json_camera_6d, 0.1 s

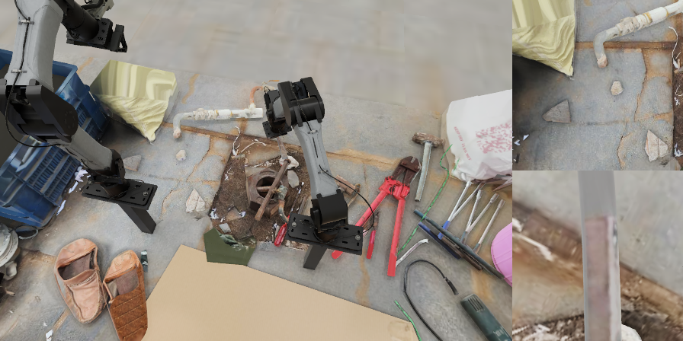R 84 -155 1333, 4 17 99, 95 -30 2, 17. L -397 -336 870, 9 7 99, 97 20 -11, 92. Camera 1192, 0 -51 -86
{"right": {"position": [0.084, -0.155, 1.333], "rotation": [-0.297, -0.939, 0.171, 0.954, -0.299, 0.016], "gripper": 0.017}, "left": {"position": [-0.397, -0.336, 0.870], "rotation": [0.209, -0.977, 0.048, 0.973, 0.203, -0.106], "gripper": 0.092}}

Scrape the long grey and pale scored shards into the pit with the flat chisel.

{"right": {"position": [0.046, -0.155, 1.323], "rotation": [-0.409, -0.904, 0.123, 0.912, -0.402, 0.077], "gripper": 0.000}, "left": {"position": [-0.397, -0.336, 0.870], "rotation": [0.208, -0.977, 0.047, 0.973, 0.203, -0.106], "gripper": 0.092}}
